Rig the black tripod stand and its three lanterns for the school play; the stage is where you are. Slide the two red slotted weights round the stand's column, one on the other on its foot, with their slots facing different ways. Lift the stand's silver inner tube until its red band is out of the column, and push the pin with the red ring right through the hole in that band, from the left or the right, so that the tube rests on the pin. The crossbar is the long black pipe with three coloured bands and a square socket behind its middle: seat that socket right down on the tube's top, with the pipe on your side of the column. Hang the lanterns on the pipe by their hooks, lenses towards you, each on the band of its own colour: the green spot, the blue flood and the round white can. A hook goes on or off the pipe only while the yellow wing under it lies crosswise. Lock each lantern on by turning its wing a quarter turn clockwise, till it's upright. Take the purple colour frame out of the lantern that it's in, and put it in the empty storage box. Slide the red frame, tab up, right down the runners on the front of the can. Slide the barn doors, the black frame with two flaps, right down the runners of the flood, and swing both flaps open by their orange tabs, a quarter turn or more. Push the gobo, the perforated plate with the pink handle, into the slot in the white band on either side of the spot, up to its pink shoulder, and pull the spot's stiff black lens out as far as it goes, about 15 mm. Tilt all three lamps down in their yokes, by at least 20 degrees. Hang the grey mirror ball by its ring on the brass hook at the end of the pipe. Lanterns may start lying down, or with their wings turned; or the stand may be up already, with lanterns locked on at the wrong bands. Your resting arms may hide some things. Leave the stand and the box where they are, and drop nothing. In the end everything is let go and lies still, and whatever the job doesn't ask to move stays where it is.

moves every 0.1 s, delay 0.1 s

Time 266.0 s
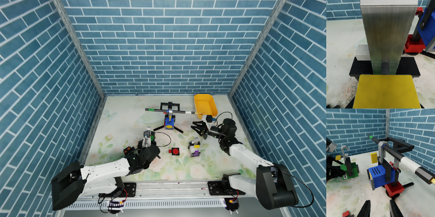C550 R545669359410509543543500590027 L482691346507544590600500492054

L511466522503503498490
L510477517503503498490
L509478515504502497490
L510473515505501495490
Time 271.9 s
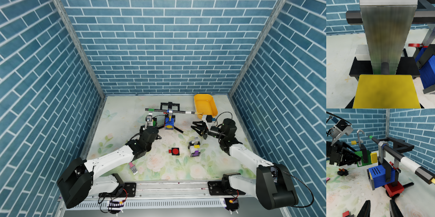C550 R545669359410509543543500590027 L484679363508541591600500491054

L507503511
L507504511
L506504509
L506504506
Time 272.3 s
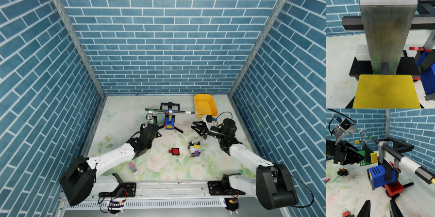C550 R545669359410509543543500590027 L485679365508541591600501491054

L506504504
L506504503
L506504503
L505504503
L505504503
L505504503
L505504503
L505505503
L505505503
L505505503
L505504503
L505505503
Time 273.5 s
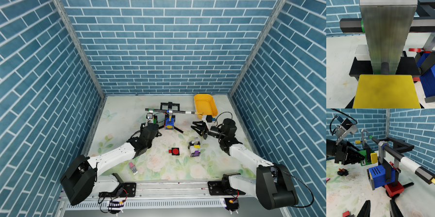C550 R545669359410509543543500590027 L485679366508541591600500491054

L504504502
L503502502
L503502502
L503502501
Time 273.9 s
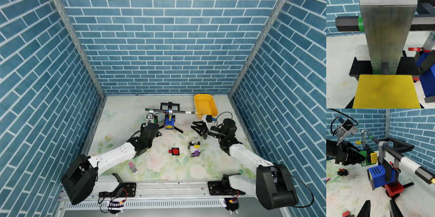C550 R545669359410509543543500590027 L485679366509541591599500490054

L503502501
L503502501
L503502501
L503502501
L503502501
L502502501
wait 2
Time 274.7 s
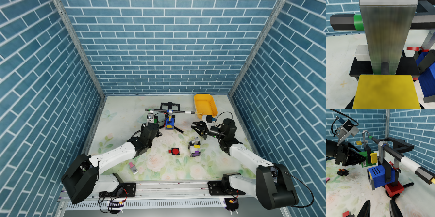C550 R545669359410509543543500590027 L486680366510542590599500489054

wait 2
L500500503
L500500507
L501500509
L501499510
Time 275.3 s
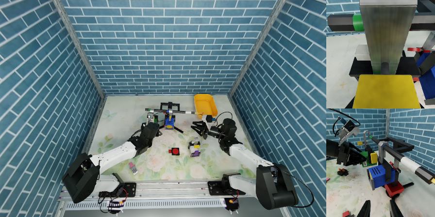C550 R545669359410509543543500590027 L486680368510542590599500489054

L502499506
L502498506
L502499507
L502499507
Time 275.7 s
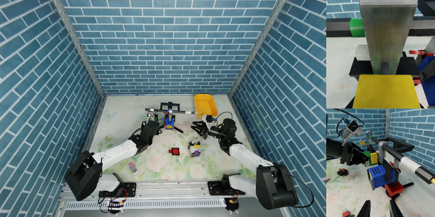C550 R545669359410509543543500590027 L486680370510542590599500489054

L502499507
L502498507
L502498505
L502498503
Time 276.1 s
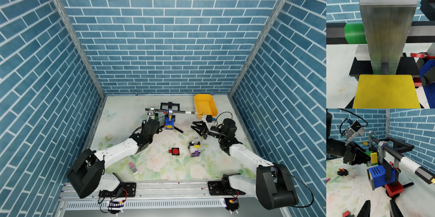C550 R545669359410509543543500590027 L486680372510542590599500489054

L502498500
L502499500
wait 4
L502499500
hold
L501502500
L501504500
L500507499
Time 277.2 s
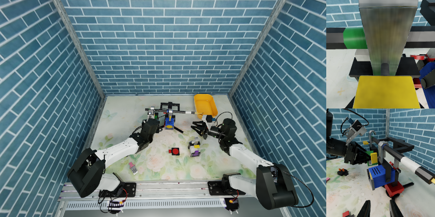C550 R545669359410509543543500590027 L487680373510542590599500489054

L500509499
L499512498
L498515497
L497518496
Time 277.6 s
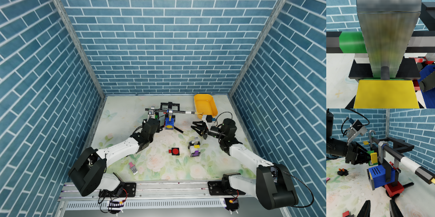C550 R545669359410509543543500590027 L488680374511540591599498489054

L496520495
L496519494
L496517494
L496514494
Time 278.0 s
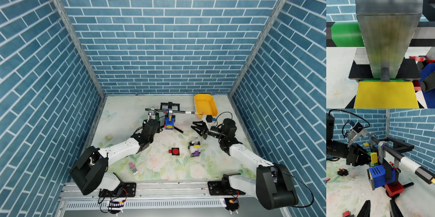C550 R545669359410509543543500590027 L488681374511540591599498489054

L496513494
L496514494
L496515494
L495515494498500502490
L496515494498500502490
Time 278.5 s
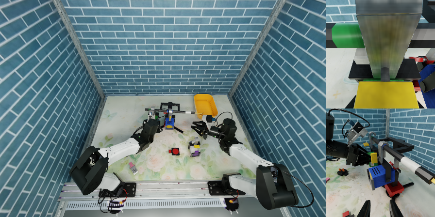C550 R545669359410509543543500590027 L488681374511539591599498489054

L495515494498500502490
L496514494497500503490
L496514494497500503490
L496514494497500503490
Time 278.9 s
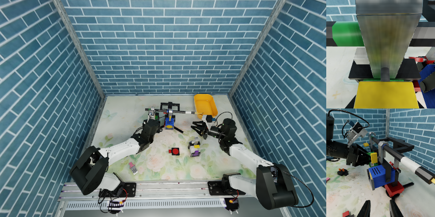C550 R545669359410509543543500590027 L488681374511539592599497489054

L496514494497500503490
L495514494497500503490
L495514494497500503490
L496514494497500503490
L496514494497500502490
L496514494497500502490
L496514494497500502490
L496514494497500502490
L496514494497500502490
L496512494497500502490
L497508496
L499504498
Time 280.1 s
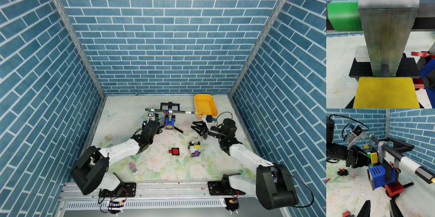C550 R545669359410509543543500590027 L487684373511540591599499489054

L499503498
L499503498
L499502498497500501490
L499502498495500501490
L499501499492500501490
L499499500490500501490
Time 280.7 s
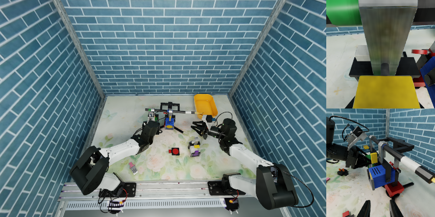C550 R545669359410509543543500590027 L487684373511542590599499489054

L499499500490500501490
L498500499491499501490
L497501499493499501490
L497500500495499501490
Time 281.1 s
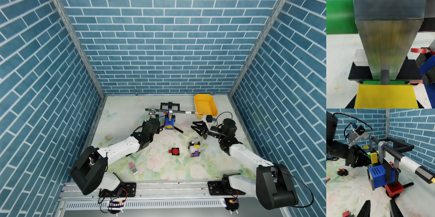C550 R545669359410509543543500590027 L487684373511548587599499488054

L497500500496499500490
L497500500497498500490
L497500500497498500490
L497500500497498501490
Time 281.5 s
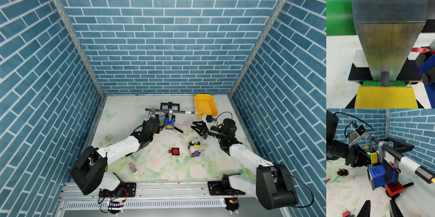C550 R545669359410509543543500590027 L487684373511549586599499487054

L497500500497498501490
L497501500
L497500500
L497500501
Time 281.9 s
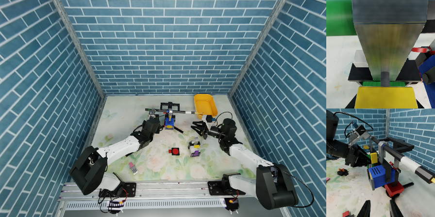C550 R545669359410509543543500590027 L487684373511550586599499488054

L497500500
L497500500
L497500500
L498501500499499500490
L499501500
L499502500500500500518
L500502500500500500518
L499502500500500500517
L498506498
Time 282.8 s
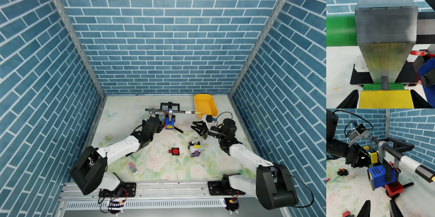C550 R545669359410509543543500590027 L488682374512547587599498488071

L497509496497500503500
L496510496496500503500
L495506491496500503500
L495502485496500503500
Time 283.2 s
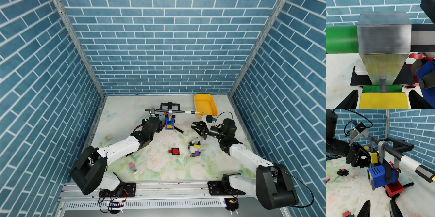C550 R545669359410509543543500590027 L488682374513546588599497488071

L494497479496500503500
L492494474496500504500
L491495469495499504500
L490500468494499505500
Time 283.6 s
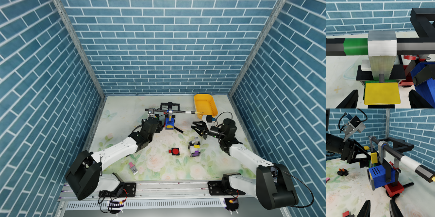C550 R545669359410509543543500590027 L488676370514544589599495487071

L489504470493498506500
L488510478493498506500
L488513481493498507500
L489512482493498506500
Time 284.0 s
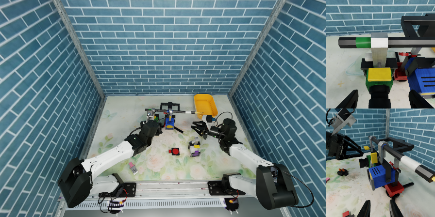C550 R545669359410509543543500590027 L488672364514544589599495487071

L490510481494499506500
L491508482494499506500
L490508484495499506500
L491509485494499506500
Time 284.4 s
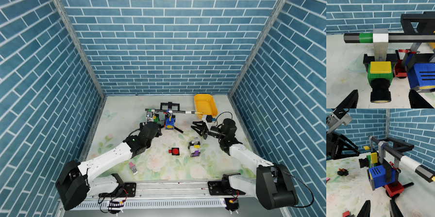C550 R545669359410509543543500590027 L488672361514545588599495487071

L491507485495499505500
L491507486495499505500
L492507489496499505500
L492508491496498505500
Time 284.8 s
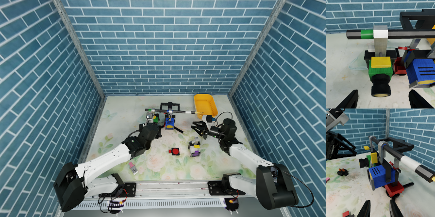C550 R545669359410509543543500590027 L487671359514546588599495487071

L493509492496499505500
L493509493495499505500
L493509493496499505500
L493509493496499505500
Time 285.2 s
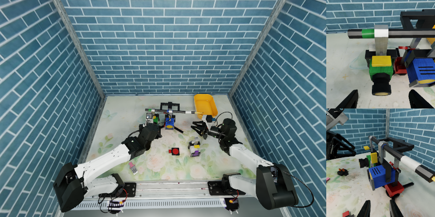C550 R545669359410509543543500590027 L487671358513546588599496487071

L493509494496499505500
L493509493496499505500
L494509493496499505500
L494509493496499505500
L494509493496500505500
L493509494495500505500
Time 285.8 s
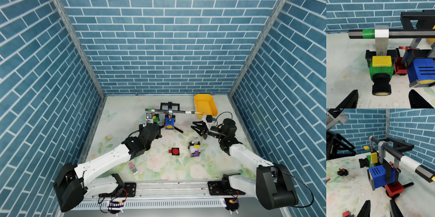C550 R545669359410509543543500590027 L487671358513546588599496488071

L493509494495500505500
L494509493496499502500
L495509492497499498500
L495509491498497492496
L495509491499496487500
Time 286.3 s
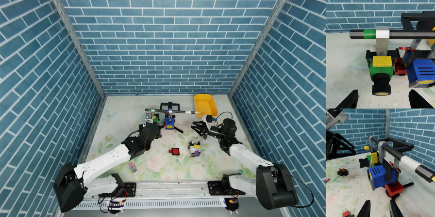C550 R545669359410509543543500590027 L487670358513545588599493489071

L496513490499495483493
L497514491499495480495
L498513491500495478494
L500511491500496477500
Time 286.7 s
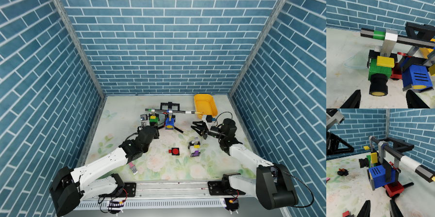C550 R545669359410509543543500590027 L486669357516539591597475494063

L501509491501496476494
L501509492501496476495
L501510492501496476494
L501510492501495476500
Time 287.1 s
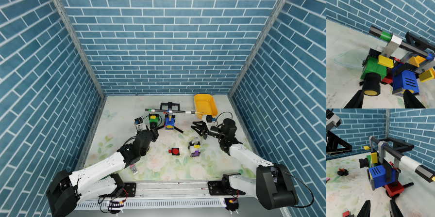C550 R545669359410509543543500590027 L486669356520529594587451497056

L500509492501495476494
L499508493501494476495
L497508494501493476494
L497508494501493477500
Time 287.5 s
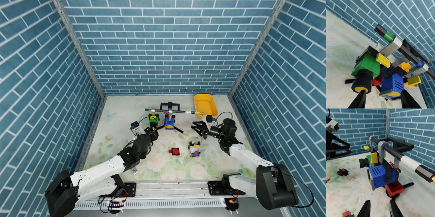C550 R545669359410509543543500590027 L487668355522520595572430498049

L496509494501493477494
L496510494502493477495
L496511494501493477494
L497512494501494477500
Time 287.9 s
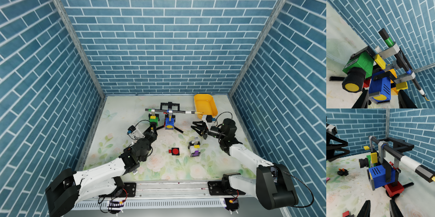C550 R545669359410509543543500590027 L487666353520509598551414498042

L496511495501494477494
L496511495501493477495
L496511494501493477493
L497510494502494477500
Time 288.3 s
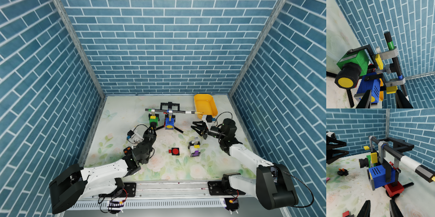C550 R545669359410509543543500590027 L487666353516501599527404496034

L495511495502494479495
L495510497501494481500
L496509503500496486500
L497509507499497492500
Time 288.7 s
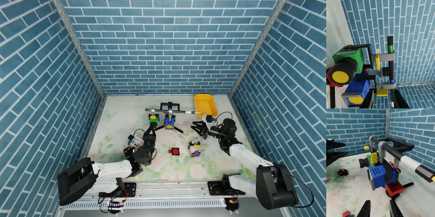C550 R545669359410509543543500590027 L487665352509493599504400493029

L499511509498499497500
L499511510
L501509510
L504508509498502503500
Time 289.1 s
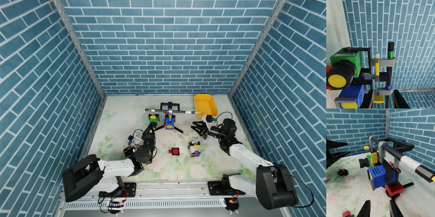C550 R545669359410509543543500590027 L486665354504492600496400492029

L506510509498503504500
L506511510497503504500
L506511508497503505500
L506510505497503504500
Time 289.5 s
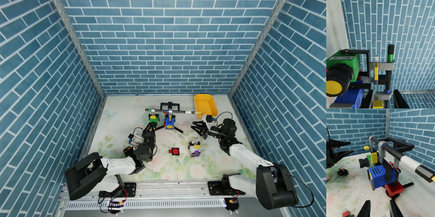C550 R545669359410509543543500590027 L485665357503491599495401491029

L506512502496503505500
L505512501496503505500
L505512501496503506500
L504513501496503506500
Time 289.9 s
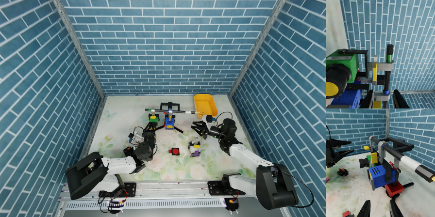C550 R545669359410509543543500590027 L486664358504490599494401490029

L504513501496503506500
L504513501496503506500
L504513501496503506500
L504513501496502506500
L504513501496502506500
L503513501496502506500
L503513501496502506500
L503513501496502506500
L504513501496502506500
L503513501496502506500
L503513501496502506500
L503513501496502506500
L503512501496502506500
L503513501496502506500
L502511501497502505500
L502510501497501504500
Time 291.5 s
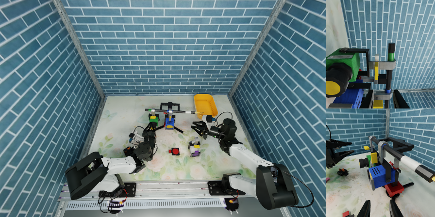C550 R545669359410509543543500590027 L486665358505491599495401491029

L501510500497501504500
L502509500497501504500
L502509500497501504500
L502509500497501504500
L501508500498501503500
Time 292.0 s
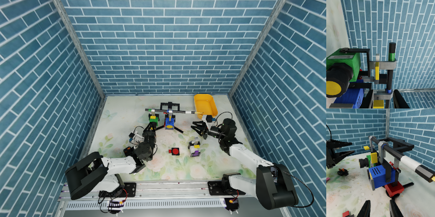C550 R545669359410509543543500590027 L487666358505491599496400492029

L501508500498501503500
L501508500498501503500
L501508500498501503500
L501508500498501503500
L502508507498501503500
L501508512497500503500
L501506512498500503500
L503501511
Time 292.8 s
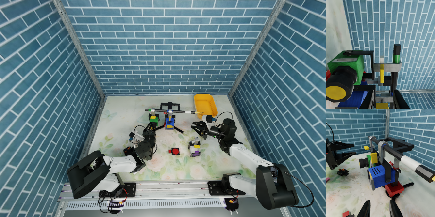C550 R545669359410509543543500590027 L486668360505493600498400493029

L504501510
L504500511
L504499510
L504498509
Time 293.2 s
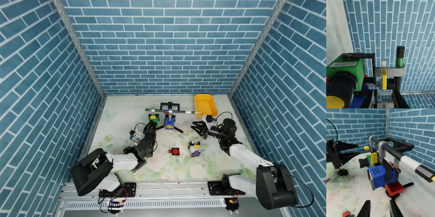C550 R545669359410509543543500590027 L486668363505494600500400494029

L503498508
L503498509
L503498507
L503498505
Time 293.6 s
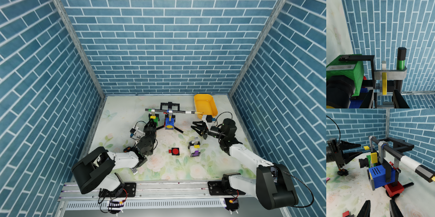C550 R545669359410509543543500590027 L487668366505494600500400494029

L503498502
L502498501
L501498501
L501498501
L501498501
L501498501
L501498501
L501498501
L501499501
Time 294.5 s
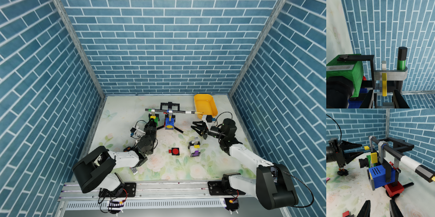C550 R545669359410509543543500590027 L487668367506494600500400494029

hold
hold
hold
L500500504
L501500507
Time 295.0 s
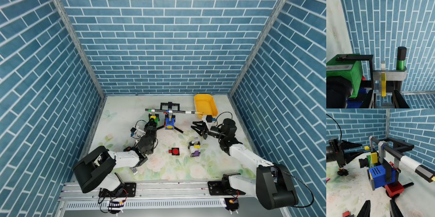C550 R545669359410509543543500590027 L487668367506494600499400494029

L501500508
L502500508
L501500508
L501500507
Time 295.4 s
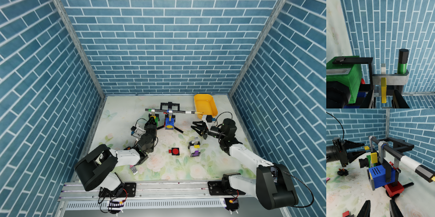C550 R545669359410509543543500590027 L487668370506494600499400494029

L501500504
L502500501
hold
hold
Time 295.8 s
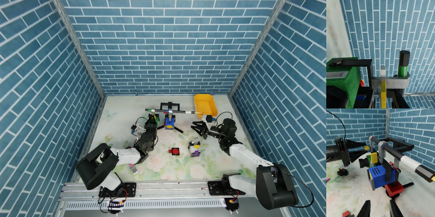C550 R545669359410509543543500590027 L487667371506494600499400494029

hold
L500501500500501500472
L500501500500501500472
L500501500500500500490
L500501500500500500495
